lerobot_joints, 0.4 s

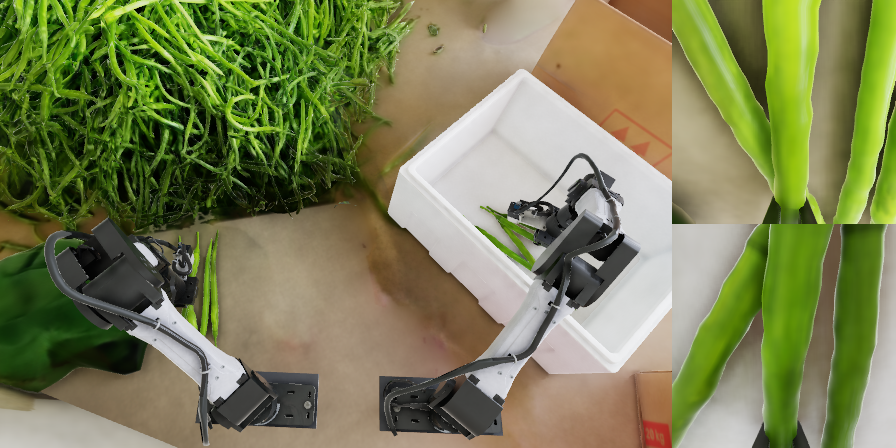R joints -38 163 124 -53 0 -100, 393 -471 38, -1 2 -100, 89 -46 -2, 10. L joints 46 136 62 -21 -4 45, 210 406 32, -12 -1 -99, 0 -100 0, 8. Camera 46 23 1030, 35 2 -94, 3 -100 -1
{"right_j1.pos": -37.5, "right_j2.pos": 162.8, "right_j3.pos": 124.0, "right_j4.pos": -52.7, "right_j5.pos": -0.4, "right_j6.pos": -99.9, "right_grip.pos": 11, "left_j1.pos": 45.9, "left_j2.pos": 136.2, "left_j3.pos": 62.1, "left_j4.pos": -21.2, "left_j5.pos": -4.0, "left_j6.pos": 45.3, "left_grip.pos": 9}

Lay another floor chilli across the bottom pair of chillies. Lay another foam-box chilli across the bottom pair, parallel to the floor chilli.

{"right_j1.pos": -37.1, "right_j2.pos": 156.7, "right_j3.pos": 121.5, "right_j4.pos": -56.2, "right_j5.pos": 0.0, "right_j6.pos": -99.0, "right_grip.pos": 6, "left_j1.pos": 44.5, "left_j2.pos": 130.1, "left_j3.pos": 60.0, "left_j4.pos": -25.6, "left_j5.pos": -3.8, "left_j6.pos": 43.9, "left_grip.pos": 5}
